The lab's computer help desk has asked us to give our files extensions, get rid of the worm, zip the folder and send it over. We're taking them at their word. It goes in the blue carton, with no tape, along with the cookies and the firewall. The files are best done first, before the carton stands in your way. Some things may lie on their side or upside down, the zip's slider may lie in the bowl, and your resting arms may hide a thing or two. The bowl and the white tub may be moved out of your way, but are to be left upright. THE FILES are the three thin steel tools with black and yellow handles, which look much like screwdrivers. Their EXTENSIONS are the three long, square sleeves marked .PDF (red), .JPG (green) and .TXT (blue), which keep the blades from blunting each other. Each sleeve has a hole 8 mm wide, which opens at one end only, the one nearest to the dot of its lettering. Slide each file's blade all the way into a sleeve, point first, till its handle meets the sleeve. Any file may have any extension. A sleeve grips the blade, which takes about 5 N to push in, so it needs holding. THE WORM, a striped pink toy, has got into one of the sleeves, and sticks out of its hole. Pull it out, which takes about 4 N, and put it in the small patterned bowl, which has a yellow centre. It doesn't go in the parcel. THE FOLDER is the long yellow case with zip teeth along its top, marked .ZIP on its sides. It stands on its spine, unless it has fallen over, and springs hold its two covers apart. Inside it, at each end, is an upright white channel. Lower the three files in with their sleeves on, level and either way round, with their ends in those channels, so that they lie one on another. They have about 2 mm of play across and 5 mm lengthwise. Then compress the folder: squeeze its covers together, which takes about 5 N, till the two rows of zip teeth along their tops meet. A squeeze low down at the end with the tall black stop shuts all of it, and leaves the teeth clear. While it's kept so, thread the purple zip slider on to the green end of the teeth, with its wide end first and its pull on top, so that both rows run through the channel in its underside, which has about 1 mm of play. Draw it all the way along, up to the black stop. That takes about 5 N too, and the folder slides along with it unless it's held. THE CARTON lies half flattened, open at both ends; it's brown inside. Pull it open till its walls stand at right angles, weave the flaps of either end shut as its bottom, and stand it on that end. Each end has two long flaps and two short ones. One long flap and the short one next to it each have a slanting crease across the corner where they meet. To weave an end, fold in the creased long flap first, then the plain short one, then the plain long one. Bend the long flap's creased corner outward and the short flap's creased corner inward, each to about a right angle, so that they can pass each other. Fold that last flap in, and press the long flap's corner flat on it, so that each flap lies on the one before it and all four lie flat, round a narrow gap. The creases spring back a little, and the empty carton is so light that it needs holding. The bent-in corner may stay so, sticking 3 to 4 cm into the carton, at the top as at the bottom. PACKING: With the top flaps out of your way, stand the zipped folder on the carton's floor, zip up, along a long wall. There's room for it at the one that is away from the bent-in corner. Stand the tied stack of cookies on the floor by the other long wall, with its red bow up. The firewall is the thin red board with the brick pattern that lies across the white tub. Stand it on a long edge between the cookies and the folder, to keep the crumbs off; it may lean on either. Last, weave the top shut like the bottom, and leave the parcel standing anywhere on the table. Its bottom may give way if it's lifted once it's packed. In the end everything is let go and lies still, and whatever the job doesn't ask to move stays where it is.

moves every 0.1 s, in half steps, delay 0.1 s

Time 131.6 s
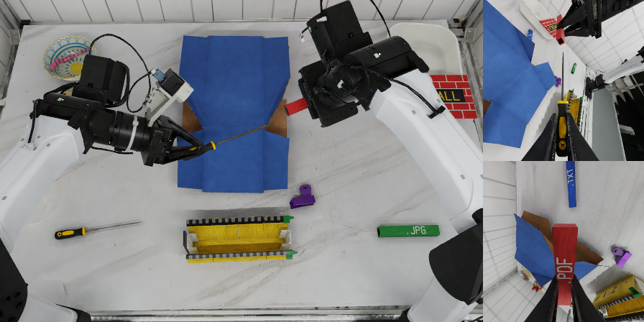C566 R527668358481592533541538417019 L479672331588547497531437429015

L501492522514494504490
L498492522514496504490
L499492519513496502490
L498492517514498501490
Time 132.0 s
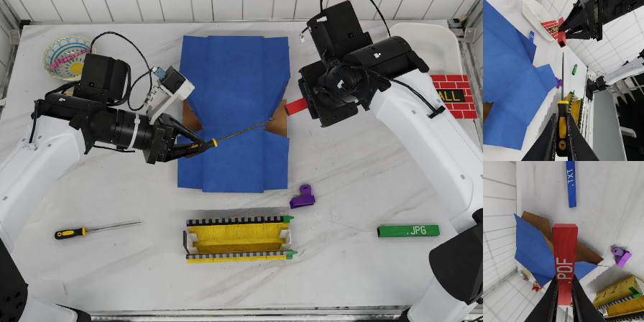C566 R527668358481592533541538417019 L480672332588547499532438429015

L498492517514498501490
L498492517514498504490
L498492517514498504490
L498492517513498502490
L498492517513498502490
L498492517513498502490
L498492517514498504490
L498492517513498502490
L498492517513498502490
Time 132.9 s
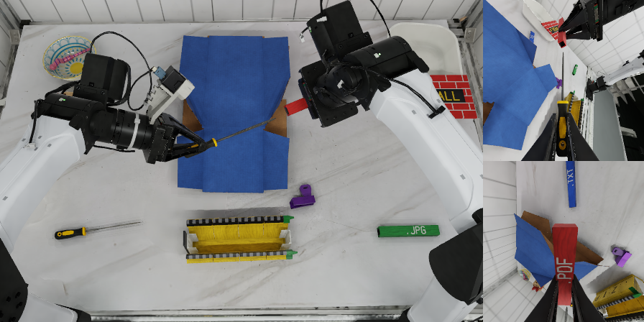C566 R527668358481592533541538417019 L480672332588547499532438429015

L499492516513498502490
L499492516513498502490
L503494514512498501490
L509496513508496498490
L515498510505496497490
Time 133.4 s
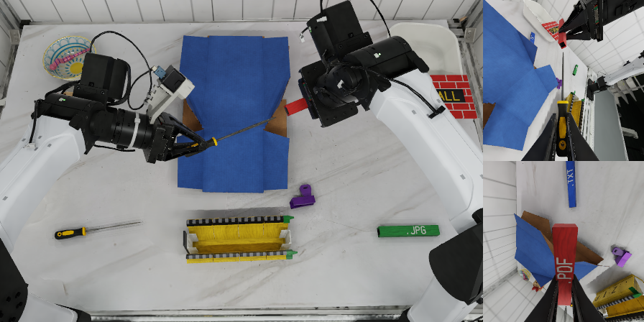C566 R527668358481592533541538417019 L480672333588547500533438428015

L518500509501496497490
L518496509
L512494510505496497490
L506496511506496499490
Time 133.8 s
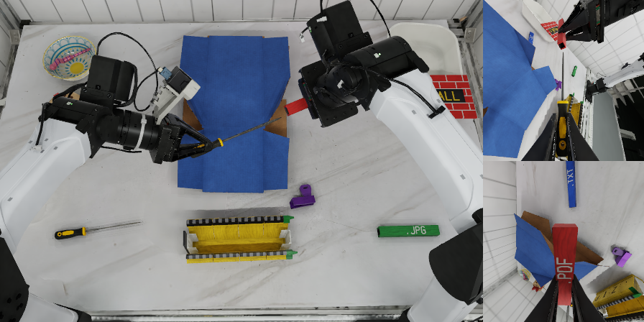C566 R527668358481592533541538417019 L482672333589546499532437430015

L501494511506498499490
L501490511509498500490
L500492509509498500490
L500492509509498500490
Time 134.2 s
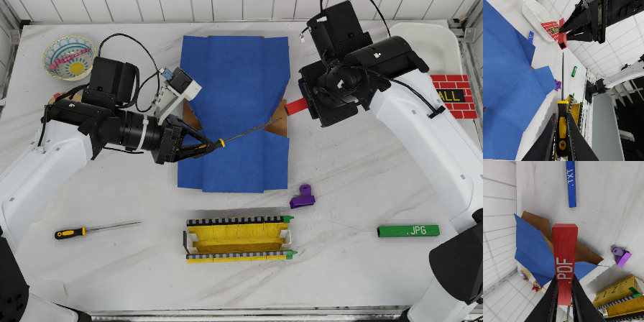C566 R527668358481592533541538417019 L483673332589546499533436431015

L500492509509498500490
L500492509509498500490
L500492509509498500490
L499492507509498500490
L499492507509500500490
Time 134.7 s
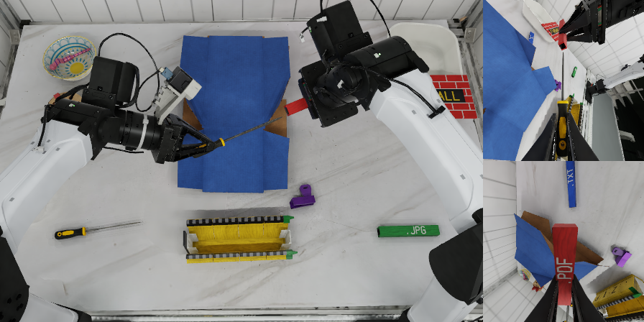C566 R527668358481592533541538417019 L483673333589545500533436431015

L499492507507500501490
L499492507509500500490
L499492507509500500490
L499492507509500500490
L499492507509500500490
L499492507509500500490
L502492508505498497490
L504494507503498496490
L503496505
hold
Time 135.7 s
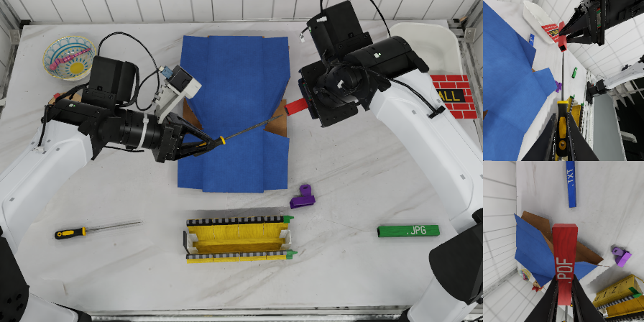C566 R527668358481592533541538417019 L483672333589545500532436430015

hold
hold
hold
hold
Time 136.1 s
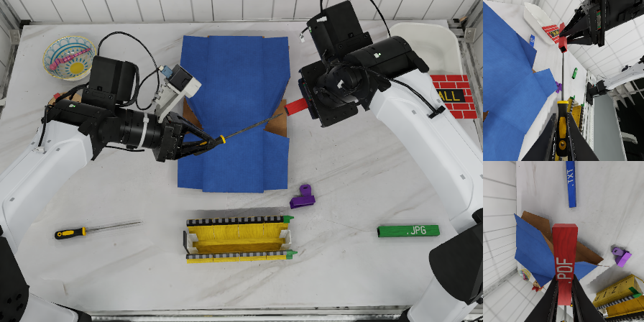C566 R527668358481592533541538417019 L483672334589545501533436430015

hold
L501496497
L501496497
L501496497
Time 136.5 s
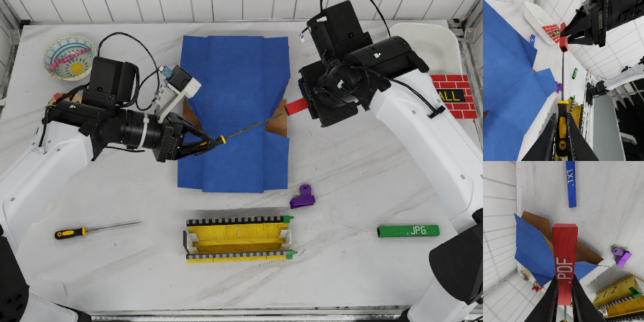C566 R527668358481592533541538417019 L483673334589545501533436431015

L501496497
L501494497
L501494497
L501494497
L501494497
L501494497
L501494497
L503494496
L504494495501500497490
L504494495
L503494496
L500494500
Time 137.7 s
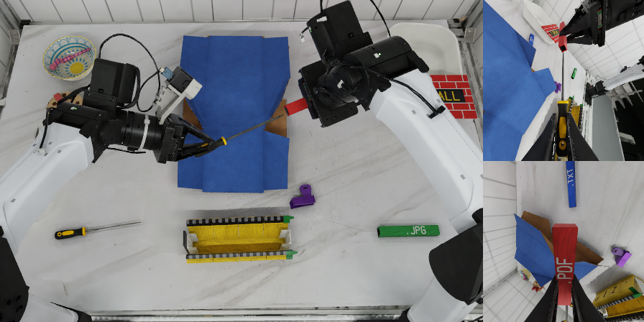C566 R527668358481592533541538417019 L484673333590544501532435431015

L500494500
L500496500
L500496500
L500496500
L500496500
L500496500
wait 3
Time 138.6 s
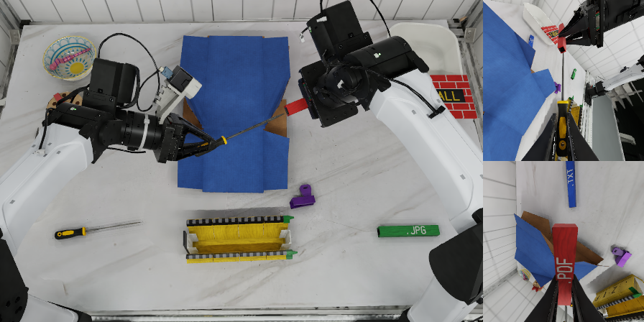C566 R527668358481592533541538417019 L484672333590543501532435431015

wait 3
L500504500
L502506499
L502506499
hold
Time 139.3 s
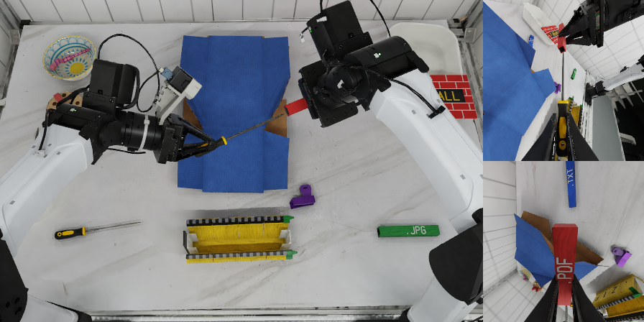C566 R527668358481592533541538417019 L484672333590543501532435431015

hold
hold
hold
hold
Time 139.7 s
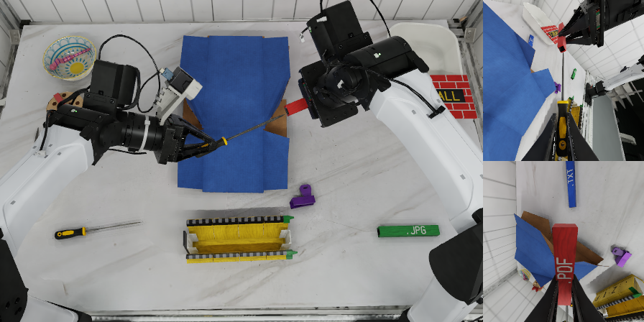C566 R527668358481592533541538417019 L484673333590543501532435431015

R496500497
R494500497
R491500496
R487500493
R486500494
R482498491
R483498493
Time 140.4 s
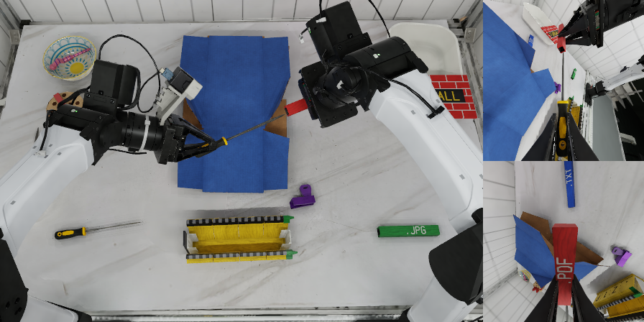C566 R527669357482593533540538416019 L484673333590543501532435431015

R486498494
R486498494
R482498491
R477498490
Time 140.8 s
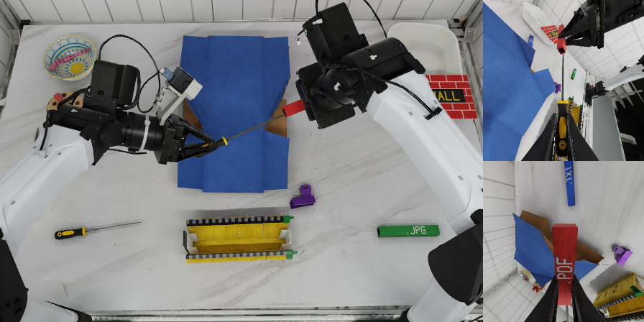C566 R526669357482593533539538416019 L484673333590543501532435431015

R477498490 L500500500500498500490
R476498488
R474498489
R467498486499496503490 L507498505502498499490
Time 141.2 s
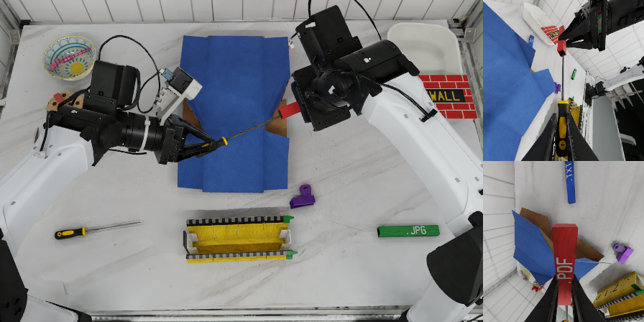C566 R524669356482593533540538416019 L484673333590543501532435431015

R462498484498494505490 L516496509504498498490
R453498480496492509490 L531494515508500498490
R443496474494488514490 L541490521510500497490
R434496469492486515490 L548488527512502496490
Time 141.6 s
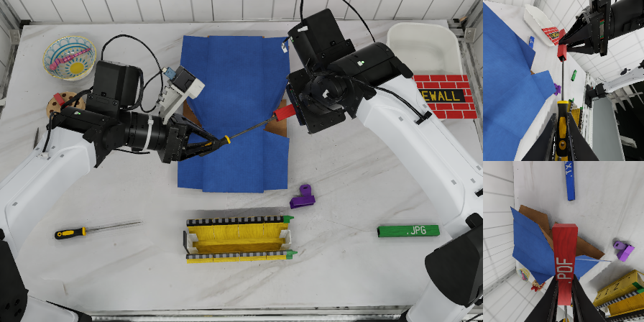C566 R522669355483593533540537416019 L486673334590543503533435431015

R429496468493486517490 L554486533512504493490
R436494473495488516490 L554484535511504494490
R440492477497490515490 L554480537511502494490
R445492482499490514490 L551480536511502494490
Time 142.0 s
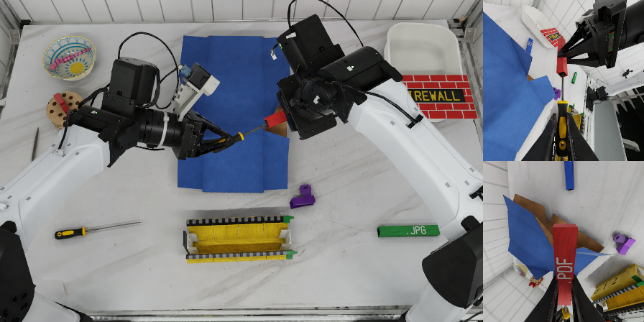C566 R517669352480593531541536416019 L492673336590543503533436431015

R446490483499492514490 L551480536511502494490
R449492484498492513490 L551480536512502493490
R449492484499492512490 L553480535513502495490
R442490481497488515490 L546474532515502494490
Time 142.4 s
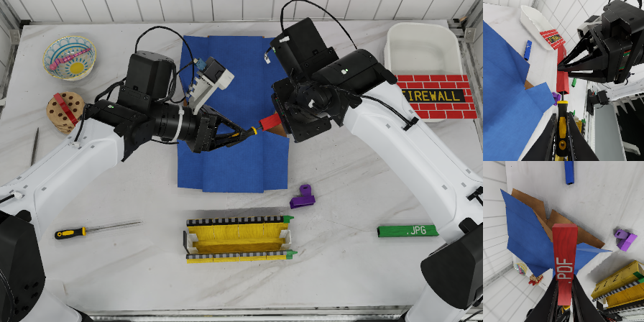C566 R515670350480593530541536416019 L498673339590543502533435432015

R433486476497486520490 L541470530519502492490
R436486477495486521490 L532470526518502491490
R434486478495486521490 L529470525519502490490
R450488486498490517490 L526474523516502492490
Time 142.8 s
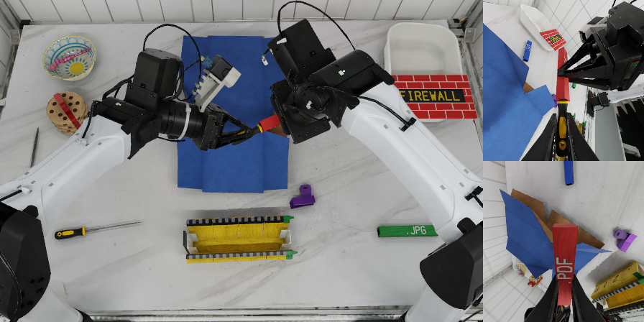C566 R515670350481593530541536416019 L500673339590544502534435432015

R460488492500492513490 L521478523514502493490
R469488496501494511490 L519480519512502493490
R475490500502496508490 L517484518511502494490
R481490503503498505490 L516484517509502495490
R485490506505500504490 L513486516509502495490
R487490505 L513488516507502496490
R490490507504502503490 L510488515507502496490
R497490511505502502490 L509490513505500497490
R502490512506504499490 L507492512
R500490513506504499490 L507492512
R498490510504502500490 L507492512
R497490511 L507492512
R497490511 L507492512
R496490509 L507492512
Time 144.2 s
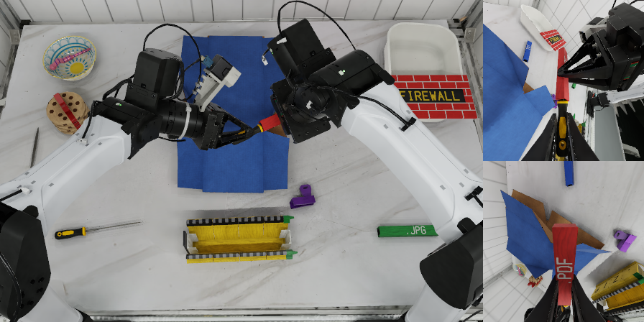C566 R515670351481593531542536416019 L500673340590543503533435432015

R497490508 L506494511
R495490507 L506494511
R494490506 L504494507
R493490504 L502494508
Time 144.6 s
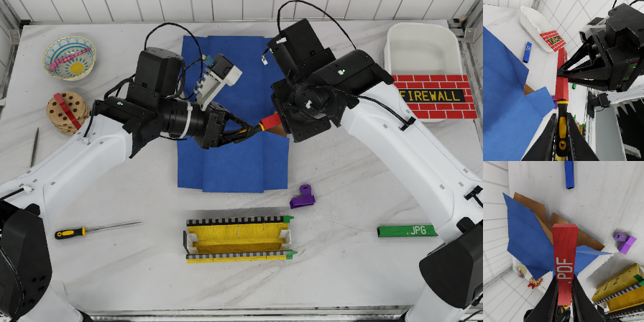C566 R516670351483593532542536417019 L500673340590543503533435432015

R491490505 L501494506
R491490505 L501494506
R491490505 L501494506
R491490505 L501494506
R493490504 L501494506
R492492502 L501496506
R492494502 L500498504
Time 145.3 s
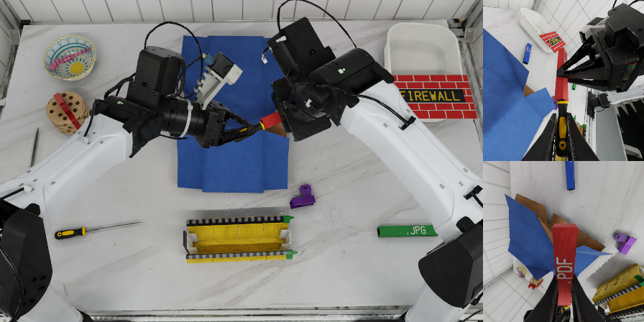C566 R516669352483593532541536417019 L501673341590543503533435431015

R491496500
R491496500
R491496500
R491496500
R491496500
R491496500
R491496500
R492496502
R494496501
R494498501
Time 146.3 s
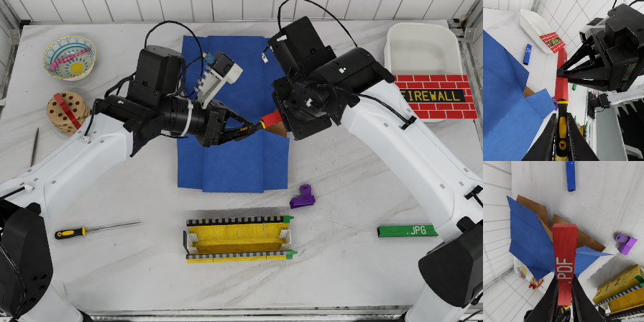C566 R516669352483593533541537417019 L501673341590543503533436431015

R496498500
R496498500
R496498500
R494498501
R494498501
R496498500
R496498500
R496498500
R494498501 L500500500498500501527
R496498500 L502500499498500501527
R496498500 L499500498498500501522
L496512493495500503500
L495516491491500505500
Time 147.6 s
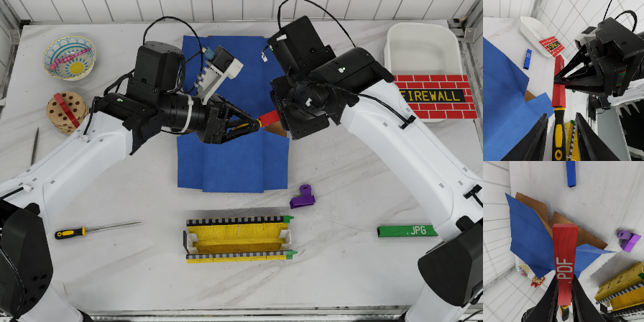C566 R515669352481593532539537416019 L501670342591541505532438429041

R504498500 L497518490491500505500
R504498500 L477510490491500505500
R504498500 L458502488491500505500
R504498500 L423500482492496506500
R504498500 L390496481496490509500
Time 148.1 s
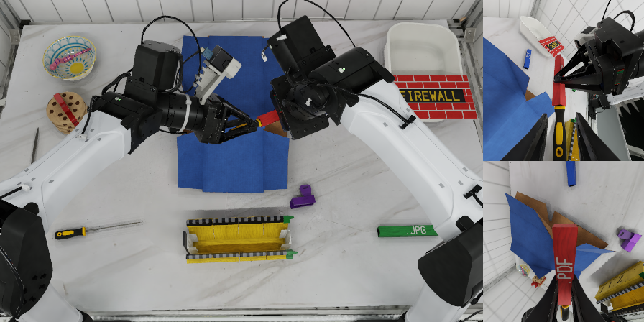C566 R515669352480593532539537416019 L499670343591541504532437429041

R497502486503480489490 L367510471504478512500
R490508473504460482490 L359534457507470514500
R479516452503432471490 L359560452506462520500
R474524434502412465490 L361568467509458522500
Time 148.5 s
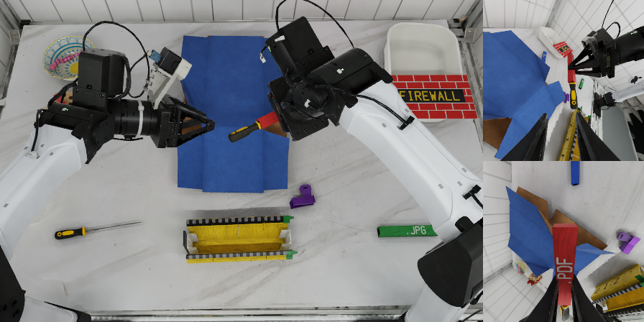C566 R513669351481593531548537421019 L479669341589543518542442430041

R473528424502400461490 L359568477512454527500
R475528418499394460490 L356568481513454529500
R476524416500390462490 L355570479511454530500
R476522416499388464490 L355570479510454531500
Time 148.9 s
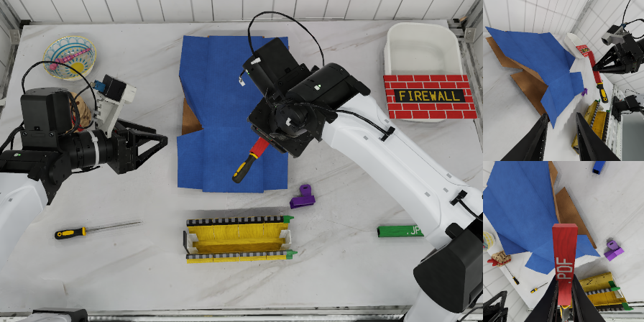C566 R507674341483595525580528447019 L460675338579547539560451437041

R478528416499388464490 L355574475507454530500
R480528415498388467490 L356574472505456531500
R480530415498386467490 L358574471502456533500
R480530415497386468490 L360572470499456532500
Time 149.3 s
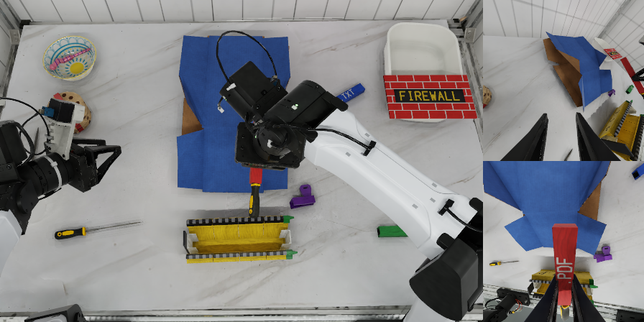C566 R502677329486597518599514497019 L436682336560551561580465451041

R479532418495386469490 L362574466497456533500
R481538417495386469490 L361574465494456532500
R482538419493386470490 L361574465493458533500
R482534419492386472490 L362572466492458531500
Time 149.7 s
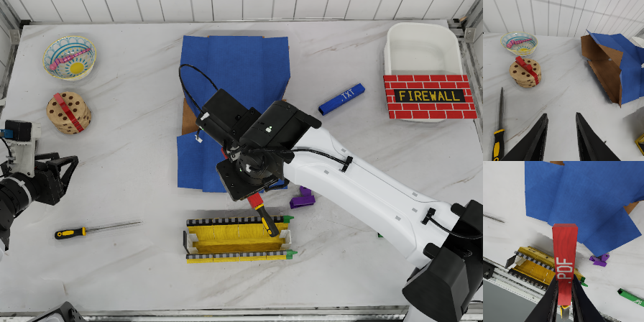C566 R497681315492599513583500556019 L410689332532556576595481475041

R482534419492386472490 L370574467488458529500
R480532420491386475490 L378576465486460525500
R480526424491390478490 L409562469486468521500
R480520429490394481490 L433550472488476515500
